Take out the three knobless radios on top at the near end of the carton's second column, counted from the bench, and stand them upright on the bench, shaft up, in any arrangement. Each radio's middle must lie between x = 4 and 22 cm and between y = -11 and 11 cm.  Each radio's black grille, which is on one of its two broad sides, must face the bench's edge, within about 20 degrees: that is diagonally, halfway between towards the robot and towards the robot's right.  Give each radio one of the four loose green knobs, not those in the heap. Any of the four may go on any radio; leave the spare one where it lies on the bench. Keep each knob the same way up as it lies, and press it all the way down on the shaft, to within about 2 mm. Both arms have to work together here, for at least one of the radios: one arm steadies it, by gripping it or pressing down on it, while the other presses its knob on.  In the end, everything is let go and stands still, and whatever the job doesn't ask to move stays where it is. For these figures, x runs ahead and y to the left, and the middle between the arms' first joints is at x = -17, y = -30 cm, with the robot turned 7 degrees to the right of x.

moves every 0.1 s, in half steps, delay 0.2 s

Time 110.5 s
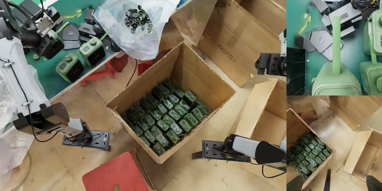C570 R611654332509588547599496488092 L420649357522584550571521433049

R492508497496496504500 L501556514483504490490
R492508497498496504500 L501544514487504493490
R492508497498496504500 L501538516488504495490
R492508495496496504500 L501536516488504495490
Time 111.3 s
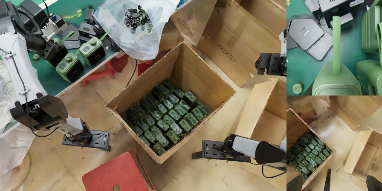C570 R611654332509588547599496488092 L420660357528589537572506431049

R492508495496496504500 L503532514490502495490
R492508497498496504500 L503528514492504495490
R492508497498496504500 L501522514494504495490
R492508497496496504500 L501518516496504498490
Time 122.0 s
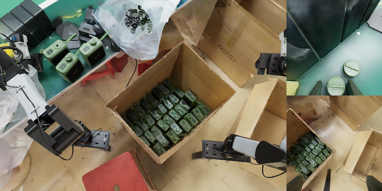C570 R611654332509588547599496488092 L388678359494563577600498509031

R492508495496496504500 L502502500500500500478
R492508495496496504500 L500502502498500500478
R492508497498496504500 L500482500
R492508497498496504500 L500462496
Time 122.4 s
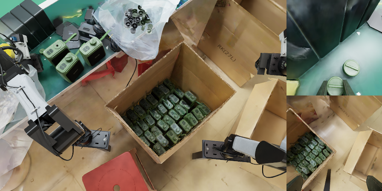C570 R611654332509588547599496488092 L388678359494563577600498509023

R492508495496496504500 L501434494
R492508495496496504500 L496410496506500505490
R492508497498496504500 L494390495509504509490
R492508497498496504500 L499386492507508509490
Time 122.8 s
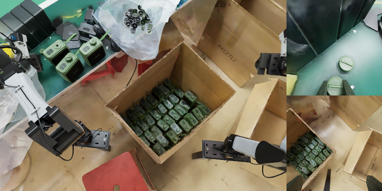C570 R611654332509588547599496488092 L390675357496566575599495510023

R492508495496496504500 L503378492511524511490
R492508495496496504500 L506378499513538511490
R492508497498496504500 L525400510515550513490
R492508497498496504500 L545420518517558514490
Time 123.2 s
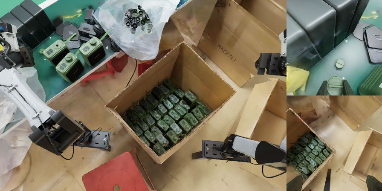C570 R611654332509588547599496488092 L391658354498565576600496506023

R492508495496496504500 L568444522515556513490
R492508495496496504500 L580460527517552514490
R492508497498496504500 L582472526513546511490
R492508497498496504500 L577480519511538507490
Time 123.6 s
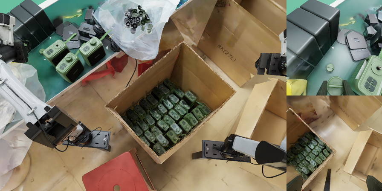C570 R611654332509588547599496488092 L398648355513563577599500483023

R492508495496496504500 L569484514511532507490
R492508495496496504500 L561486510512528505490
R492508497498496504500 L551494509508524503490
R492508497498496504500 L541498508506520501490
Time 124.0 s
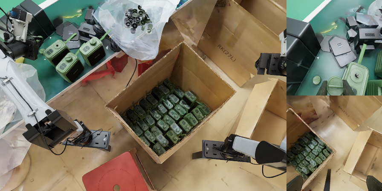C570 R611654332509588547599496488092 L409646358525561575594505465023

R492508495496496504500 L533500509506516501490
R492508495498496504500 L528498507506514501490
R492508497498496504500 L524500504502512498490
R492508497496496504500 L520504504500512498490
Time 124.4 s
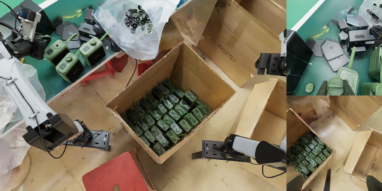C570 R611654332509588547599496488092 L414647359530560574591506459023

R492508495496496504500 L518510502498512496490
R492508497498496504500 L518514502498512496490
R492508497498496504500 L516514503499512494490
R492508495496496504500 L514508503498510496490
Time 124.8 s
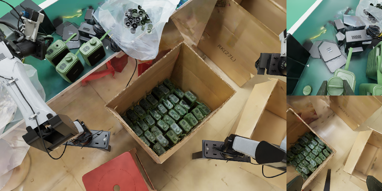C570 R611654332509588547599496488092 L416647359531560573590506456023

R492508495496496504500 L512504503500508496490
R492508497498496504500 L510504505500508496490
R492508497498496504500 L510504505500508496490
R492508495496496504500 L510502505500508496490
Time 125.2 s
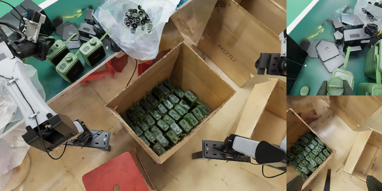C570 R611654332509588547599496488092 L417648359533561572589506455023

R492508495496496504500 L510502505500508496490
R492508497498496504500 L510502505500508496490
R492508497498496504500 L510502505500506496490
R492508495496496504500 L510502505500506496490
R492508495496496504500 L508502505500506496490
R492508497498496504500 L506504505500506496490
R492508497498496504500 L504504504
R492508495496496504500 L504504504
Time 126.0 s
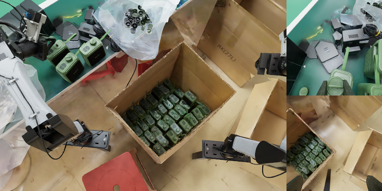C570 R611654332509588547599496488092 L418648359534560572589505454023

R492508495496496504500 L504504504
R492508497498496504500 L502504504
R492508497498496504500 L502504504
R492508495496496504500 L502504504
R492508495496496504500 L502504504
R492508497498496504500 L502504504
R492508497498496504500 L502504504
R492508495496496504500 L502504504
R492508495496496504500 L502504504
R492508497498496504500 L502502504
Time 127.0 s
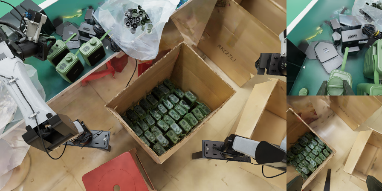C570 R611654332509588547599496488092 L418648359535560572588505453023

R492508497498496504500
R492508495496496504500
R492508495498496504500
R492508497498496504500
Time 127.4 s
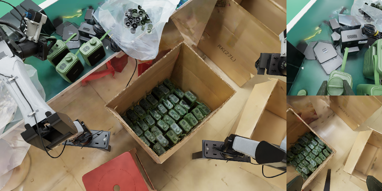C570 R611654332509588547599496488092 L418649359536560571588504452023

R492508497496496504500 L502508500498500500490
R492508495496496504500 L504516498496502498490
R492508497498496504500 L504524496494502495490
R492508497498496504500 L504530496492502495490
R492508495496496504500 L504530496490500495490
R492508495498496504500 L504530496490500495490
R492508497498496504500 L502524496492500495490
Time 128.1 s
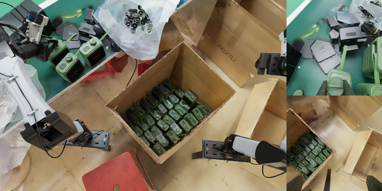C570 R611654332509588547599496488092 L419652359538561569587501451023

R492508495496496504500 L502524496492500495490
R492508495498496504500 L502524496494500495490
R492508497498496504500 L502524496494500495490
R492508495498496504500 L500530496490498497490
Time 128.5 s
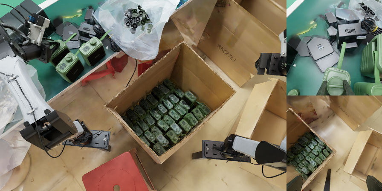C570 R611654332509588547599496488092 L419654358540562568587498451023

R492508495496496504500 L498532498490498497490
R492508495496496504500 L496528498490498497490
R492508497498496504500 L496528498490498497490
R492508497498496504500 L496528498490498499490
